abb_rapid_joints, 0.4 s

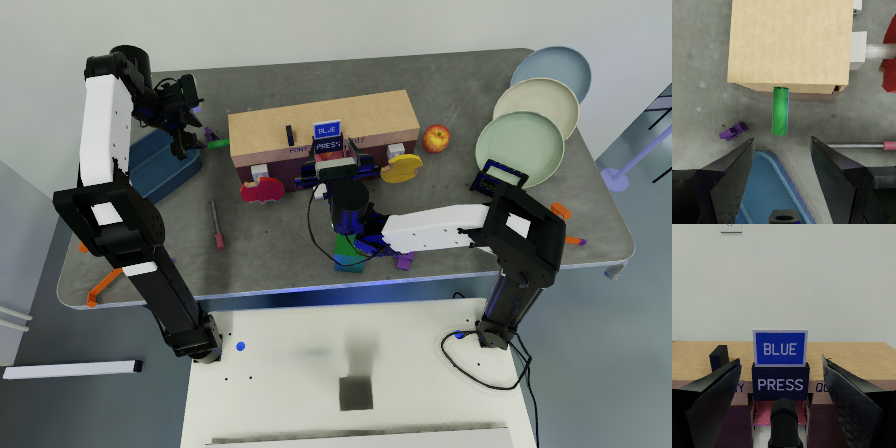R joints 61 100 52 51 53 -2, 348 21 226, 99 13 0, 13 -99 -1, 69. L joints 9 107 111 -75 21 86, 416 309 200, 31 -30 -90, -94 -22 -26, 49. Camera -150 31 819, 47 -1 -88, -5 -100 -1
T_ROB_R: MoveAbsJ [61.2,100.3,52.4,50.7,53.0,-1.8], vmax, fine, tool0;
T_ROB_R: g_MoveTo 69.3;
T_ROB_L: MoveAbsJ [9.4,107.3,110.6,-75.2,21.0,85.8], vmax, fine, tool0;
T_ROB_L: g_MoveTo 49.4;

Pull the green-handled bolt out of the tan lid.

T_ROB_R: g_MoveTo 70.7;
T_ROB_L: MoveAbsJ [9.0,110.7,113.7,-76.6,22.3,90.6], vmax, fine, tool0;
T_ROB_L: g_MoveTo 49.7;
